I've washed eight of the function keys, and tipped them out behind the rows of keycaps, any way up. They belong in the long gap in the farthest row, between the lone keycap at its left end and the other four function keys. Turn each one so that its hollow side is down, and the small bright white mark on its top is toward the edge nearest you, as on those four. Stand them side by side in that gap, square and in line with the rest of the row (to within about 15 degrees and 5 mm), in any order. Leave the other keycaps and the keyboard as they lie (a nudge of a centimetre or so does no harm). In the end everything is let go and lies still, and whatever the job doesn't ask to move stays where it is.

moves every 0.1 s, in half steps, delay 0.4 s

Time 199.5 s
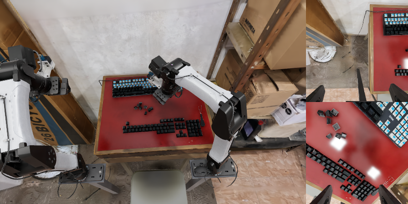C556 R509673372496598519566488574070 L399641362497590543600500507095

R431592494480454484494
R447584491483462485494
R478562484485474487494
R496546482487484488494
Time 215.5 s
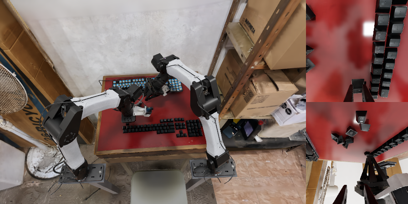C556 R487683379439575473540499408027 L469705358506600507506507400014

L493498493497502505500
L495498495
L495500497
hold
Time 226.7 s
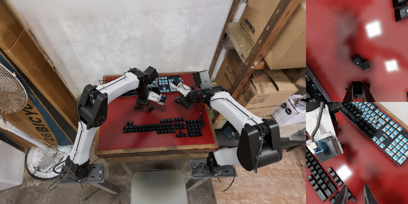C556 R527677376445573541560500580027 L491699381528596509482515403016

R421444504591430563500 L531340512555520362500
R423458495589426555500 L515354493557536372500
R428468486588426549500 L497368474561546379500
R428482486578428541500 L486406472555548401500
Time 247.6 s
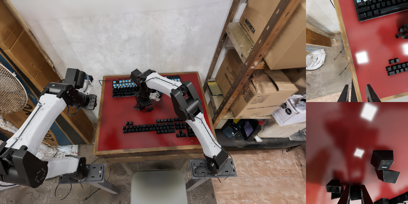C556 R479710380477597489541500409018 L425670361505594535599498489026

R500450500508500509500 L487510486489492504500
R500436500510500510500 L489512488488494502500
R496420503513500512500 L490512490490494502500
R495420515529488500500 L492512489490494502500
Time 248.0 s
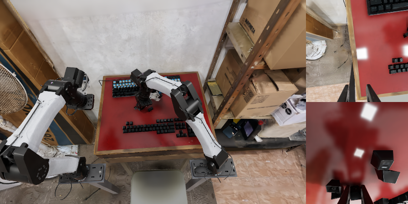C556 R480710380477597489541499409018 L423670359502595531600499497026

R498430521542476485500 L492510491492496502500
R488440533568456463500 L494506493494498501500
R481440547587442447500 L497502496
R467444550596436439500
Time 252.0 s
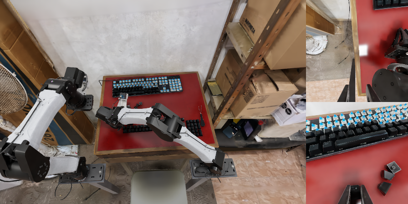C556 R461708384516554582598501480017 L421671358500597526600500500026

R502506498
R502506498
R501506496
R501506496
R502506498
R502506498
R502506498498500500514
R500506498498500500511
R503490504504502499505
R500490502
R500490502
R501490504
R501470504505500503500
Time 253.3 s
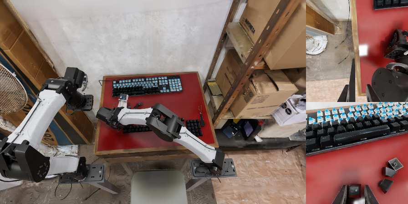C556 R462710383516556581598500481029 L421671358500597526600500500026

R501452504507500507500
R498440502508500509500
R498430502508502511500
R506428499492490502500
R517424494474478493500
R537412490457460489500 L519510514500498498500
R553400497449448488500 L537516531499496496500
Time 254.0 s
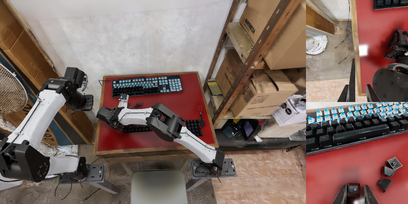C556 R462710382515557580598500481028 L421671358500597526600500500026

R562390502450434496500 L574538552494502493500
R554380505455424507500 L600552567491506494500
R538382498466400521500 L617566574487508495500
R521384494472380534500 L621572573485510495500
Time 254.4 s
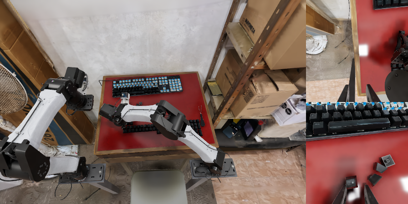C556 R469709378512575565599487497028 L424673359501597524600500499026

R524386495491376547500 L619578573487508495500
R524382505510378557500 L617582572487508497500
R533378512532386565500 L603584564489508496500
R534374517548390572500 L587584556493506497500
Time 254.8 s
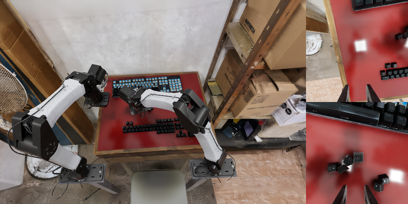C556 R486701375487594531590498543028 L443685371502599513600499490026

R541380520564400573500 L548570527492502500500
R548384523574410572500 L522556506492500502500
R548402525574432560500 L505536497492498502500
R545412528572452551500 L503524495494498501500
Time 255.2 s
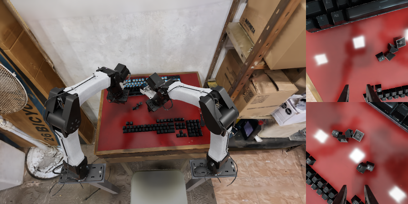C556 R498696373456589512562521575028 L459698380503600507599498484026

R528422527563468536500 L501518494494498501500
R515428525555476527500 L503514495
R504430528549484519500 L503510495
R504436528544490513500 L503508495
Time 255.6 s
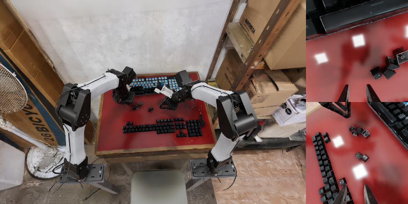C556 R511692374429570508531521592028 L461704382502600505599499484026

R501442526537496509500 L503508495
R499442527534498505500 L503508495
R497444527534498505500 L501508494
R497444527531500504500 L501506494
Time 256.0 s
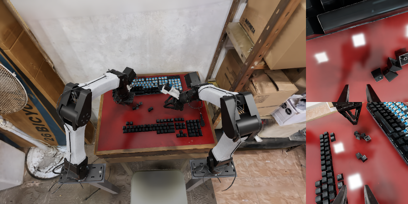C556 R513690374422562507521515597028 L461705382502600504599499484026

R498444529531500504500 L499504496
R500444529531500504500 L499504496
R499450525527500503500 L499502496
R500464520521502502500 L497502496
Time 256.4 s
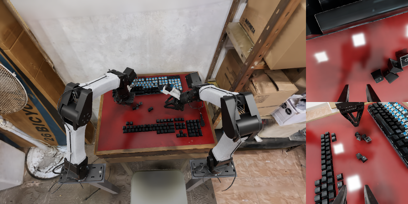C556 R513690374421561507520514597028 L461706381501600504599499484026

R501482516512502500500 L497502496
R502494512506502499500 L497502496
R502500508 L497502496
R501500506 L497502496
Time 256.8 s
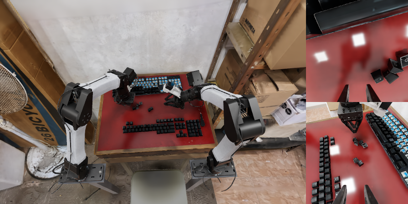C556 R513684376419558513519504598028 L461706381501600503599499484026

R501500504 L497502496
L497502496
hold
hold
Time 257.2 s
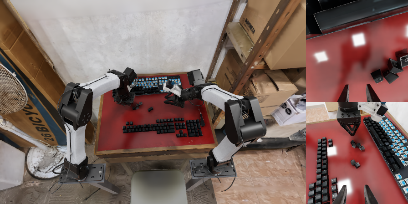C556 R513683377419557515519501598028 L461706381501600503599499484026

hold
hold
hold
L500480500505500497500
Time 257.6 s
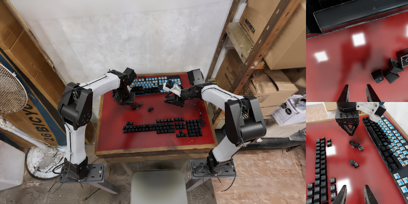C556 R513682377420557516520501598028 L461706381501600503599499485026

L500460502509500494500
L501448504513500493500
L504434509516500490500
L513430505513524495500
L519438502506550501500
L543448511503584505500
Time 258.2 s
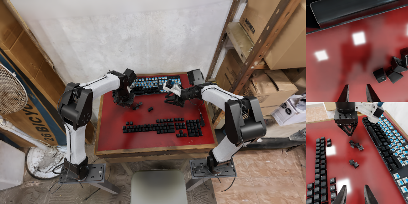C556 R513682377420557516520501598028 L461706380501600503599499484026

L564456523503610505500
L577486529502624510500
L576512523500630512500
L566526521500612510500
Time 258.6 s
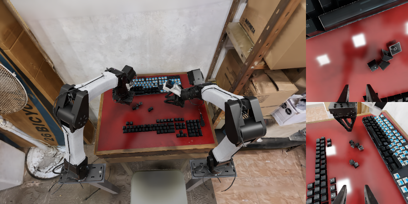C556 R513683377420557516520501598028 L465696382504600507592499462026

L558530523503594505500
L532528516501560504500
L515526505499536504500
L505518503498520502500
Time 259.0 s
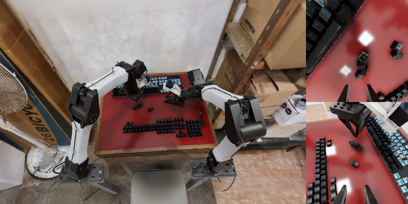C556 R513683377420558516520501598028 L477699387503600505557503418026

L505510503498512500500
L505506505500508500500
L505502505
L506498507
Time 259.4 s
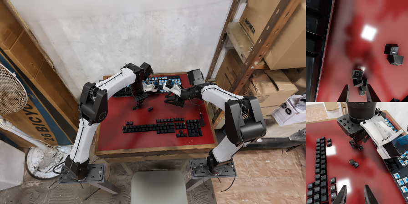C556 R513683377420558516520501598028 L479703387501600503541502409026

L506496507
L506496507
L506496507
L505496505
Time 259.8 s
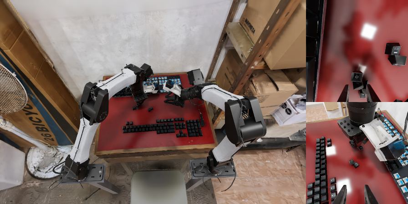C556 R513683377420558516520501598028 L479705387501600502539501408026

L505496503
hold
hold
hold
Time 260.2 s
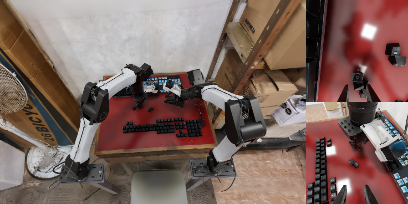C556 R513683377420558516520501598028 L479704388501600503538502408026

hold
hold
L502510500498500500500
L502520500496500503500
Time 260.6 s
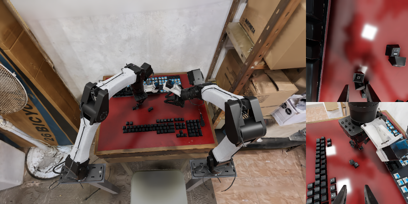C556 R513683377420558516520501598028 L480704388501600503538502407026

L502522500
L500516498
L500508500
L500506500498500500500
L500510500
L500512500
L500512500
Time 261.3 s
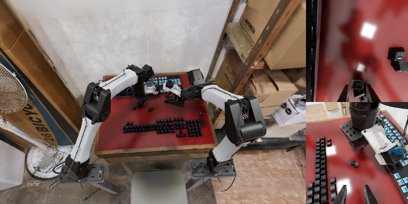C556 R513683377420558516520501598028 L480707388500600501537501407026

L500510500498500500500
L500510500
L500508502
hold
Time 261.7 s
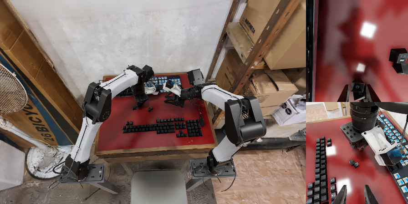C556 R513683377420558516520501598028 L480709388499600500537500407026

hold
hold
hold
hold
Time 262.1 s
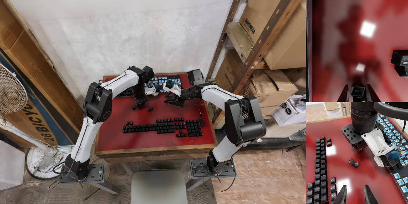C556 R513683377420558516520501598028 L480710388499600499537500407026

L500498500500498500495
L500500500500498500495
L500500500500498500494
L498500500500498500494
L500500500500500500494
L500500500500500500494
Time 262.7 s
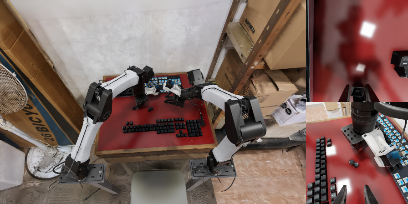C556 R513683377420558516520501598028 L480710388499600499537500407022

L500500500500500500494
L500500500500500500495
L500500500500500500495
L500476500504500497507
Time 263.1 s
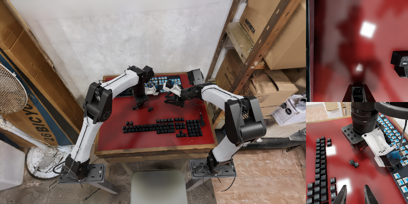C556 R513683377420558516520501598028 L480710388499600499537500407016

L500452500509500494500
L500438500511500492500
L500424500512500491500
R483472518513502522500 L540406526532518459500
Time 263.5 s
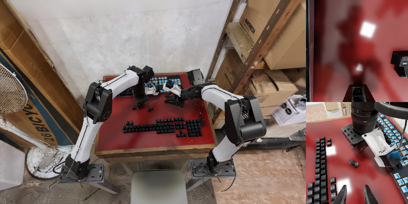C556 R513683377420558516520501598028 L480710388499600499537500407016

R469442537526504546500 L579396547548538427500
R455418528534494575500 L575390538563556407500
R451400512540482594500 L560380535575564399500
R447440499524470587500 L541380522590570402500
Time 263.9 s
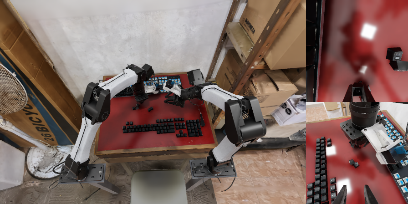C556 R513682378419556516520501598028 L481704388504600503536502407016

R445480491510462578500 L541374518604576403500
R436514489502462557500 L543374510620580408500
R429536484496464540500 L539372500631582414500
R432522477501470526500 L531374490641582422500
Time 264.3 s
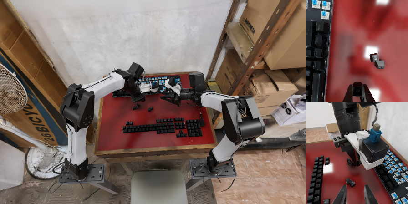C556 R507676381405525519520498598028 L485696386545588517516511402016

R445484483512478518500 L522374479651580428500
R470452494521488514500 L514390469655576437500
R482460502520494510500 L508420460653572448500
R491480498511498506500 L502458463631560461500
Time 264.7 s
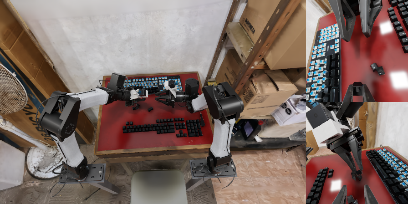C556 R497687381400507503504512599028 L487691384582552526496550413016

R493492495507500503500 L500476469610548471500
R495498497 L497472478585534478500
R496498499 L499468486566522484500
R498498498 L497466495549514488500
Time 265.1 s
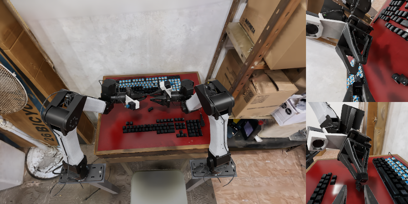C556 R493681381400501498498504600028 L489685381598512513494593464016

L498474498533508491500
L496484499521504494500
L494490499514500497500
L494490501512498498500
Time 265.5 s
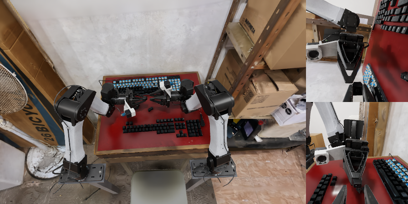C556 R493681380400501497497503600028 L489683380600503503497599489016

R500504500 L494490501510498498500
R500506500 L494490501508498498500
R500504500 L494492501508498498500
L496492501
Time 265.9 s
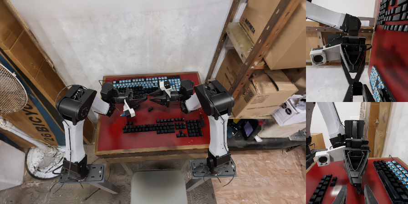C556 R493680380400500497497501600028 L490682379600502501499600494016

L498494498
L500496498
hold
hold
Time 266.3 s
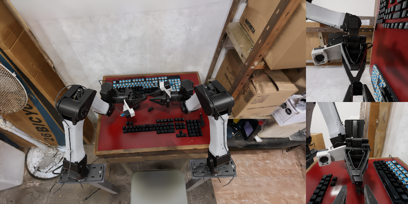C556 R493681380400500497497502600028 L489682380600501502499600498016

hold
hold
L500496500
L500496500
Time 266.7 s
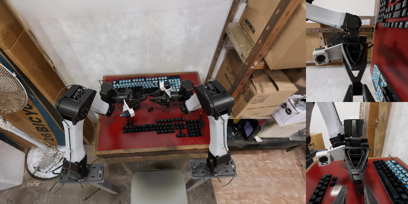C556 R493681380400500498498502600028 L489682379600501502499600498016

L500496500
L500496500
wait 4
R492502502502498500500
R485502505504496501500
R483502506504496501500
R487496507507496503500
R489488506507498503500
R489486506509498502500
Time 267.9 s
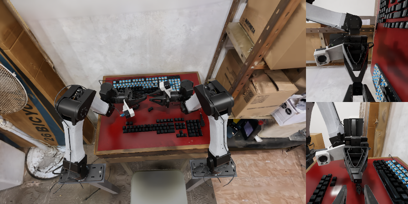C556 R492682380400501497497502600028 L489681379600501502499600499016

R487484507509498502500
R485486507509498502500
R489490508507498503500
R494492509507500503500
